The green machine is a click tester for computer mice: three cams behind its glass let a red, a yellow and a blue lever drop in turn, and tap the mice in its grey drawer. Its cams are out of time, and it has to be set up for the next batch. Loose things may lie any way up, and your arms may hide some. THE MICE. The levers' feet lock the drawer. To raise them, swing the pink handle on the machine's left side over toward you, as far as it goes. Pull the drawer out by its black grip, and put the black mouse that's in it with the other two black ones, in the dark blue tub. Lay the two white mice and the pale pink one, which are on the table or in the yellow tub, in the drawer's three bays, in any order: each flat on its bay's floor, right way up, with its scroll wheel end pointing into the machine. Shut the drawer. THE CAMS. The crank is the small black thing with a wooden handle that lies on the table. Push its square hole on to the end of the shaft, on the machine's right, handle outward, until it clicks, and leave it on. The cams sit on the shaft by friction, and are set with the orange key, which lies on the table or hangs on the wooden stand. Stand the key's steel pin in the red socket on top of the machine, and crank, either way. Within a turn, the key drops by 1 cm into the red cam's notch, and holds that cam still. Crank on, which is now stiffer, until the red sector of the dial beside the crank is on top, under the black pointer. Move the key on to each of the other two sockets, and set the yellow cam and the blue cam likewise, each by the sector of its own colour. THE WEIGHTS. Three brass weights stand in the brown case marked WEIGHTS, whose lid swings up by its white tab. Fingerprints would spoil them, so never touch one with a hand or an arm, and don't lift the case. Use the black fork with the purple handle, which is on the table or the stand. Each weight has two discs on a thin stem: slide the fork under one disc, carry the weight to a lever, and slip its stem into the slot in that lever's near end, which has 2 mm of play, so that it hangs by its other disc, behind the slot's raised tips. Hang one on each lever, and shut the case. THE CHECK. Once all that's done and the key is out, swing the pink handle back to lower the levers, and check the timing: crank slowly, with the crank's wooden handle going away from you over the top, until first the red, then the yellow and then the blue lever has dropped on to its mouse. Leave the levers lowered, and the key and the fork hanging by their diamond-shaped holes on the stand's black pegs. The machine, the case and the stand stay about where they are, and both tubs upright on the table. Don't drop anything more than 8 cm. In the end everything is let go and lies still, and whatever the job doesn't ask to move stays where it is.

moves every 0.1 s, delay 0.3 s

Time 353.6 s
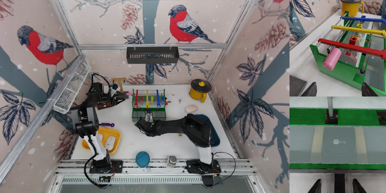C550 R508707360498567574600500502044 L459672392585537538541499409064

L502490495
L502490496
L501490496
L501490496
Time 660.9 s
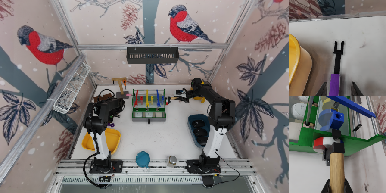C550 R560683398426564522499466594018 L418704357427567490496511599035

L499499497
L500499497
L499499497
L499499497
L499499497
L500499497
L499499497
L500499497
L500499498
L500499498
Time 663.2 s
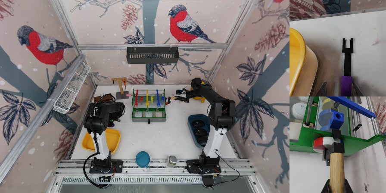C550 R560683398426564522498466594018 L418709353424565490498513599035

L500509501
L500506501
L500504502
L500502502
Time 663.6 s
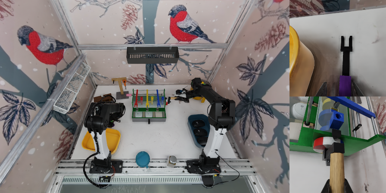C550 R560683398426564522498466594018 L418712353424565490498513599035

L500502501
hold
hold
hold
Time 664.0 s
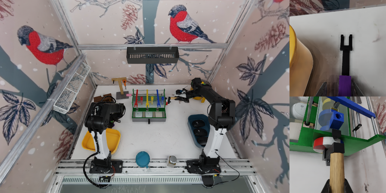C550 R560683398426564522498466594018 L418712353424565490498512599035

hold
hold
hold
hold
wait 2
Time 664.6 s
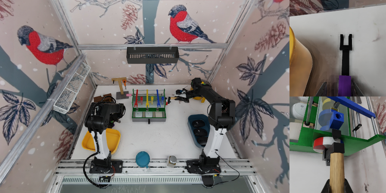C550 R560683398426564522498466594018 L418713353424565491499513599035

L501502502
L502504504
L503505504
L502503505
L502502505
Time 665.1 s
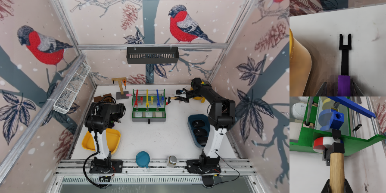C550 R560683398426564522498466594018 L418713353424565491500514599035

L503502505502499498500
L503502505502499498500
L503502504502499498500
L503502504502499498500
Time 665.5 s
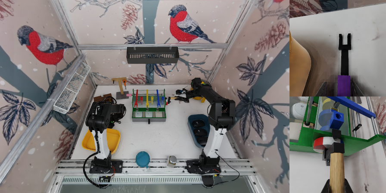C550 R560683398426564522498466594018 L418714353423563491501515599035

L503502504503499497500
L503502504503499497500
L503502504502499497500
L503502503502499497500
L503502503502499497500
L503502503502498497500
L503502503502499497500
L503502503502499497500
L503502503502499497491
L503502503502498497491
L503502502501499497482
L503501502501499498482
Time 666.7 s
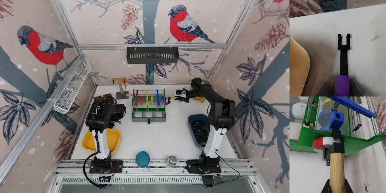C550 R560683398426564522498466594018 L418714354423563492501514599031

L502501502501499498486
L502501501501498498487
L503502501501498497492
L502502501501498497492
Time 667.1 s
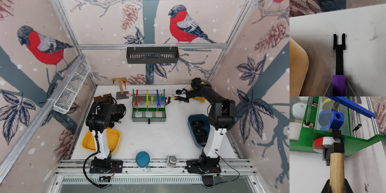C550 R560683398426564522498466594018 L418714354423563492501513599017

L503502501501498497492
L502502501501498497490
L502502501501498497490
L503502501501498497490
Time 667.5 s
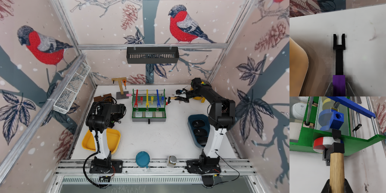C550 R560683398426564522498466594018 L418714354423563492501513599017

L503502501501498497490
L502502501501498497490
L503488501501498497490
L503474501501498497490
L503461504501504497490
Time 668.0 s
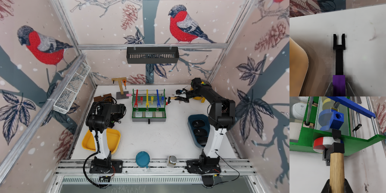C550 R560683398426564522498466594018 L418714354423563492501513599017

L502451506502510497490
L501458507502517497490
L501471507501522497490
L501486507500526498490
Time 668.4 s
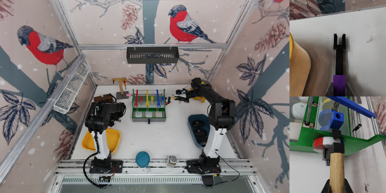C550 R560683398426564522498466594018 L418705356424565497506511599016

L501491512501527498490
L502490519504528497490
L503489523506528496490
L503489524507529496490
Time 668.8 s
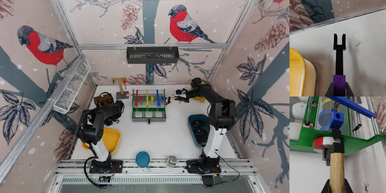C550 R560683398426564522498466594018 L418702354426566511526514595016

L502488524507528496490
L503488525507529496490
L505486528508529495490
L506485528509530495490
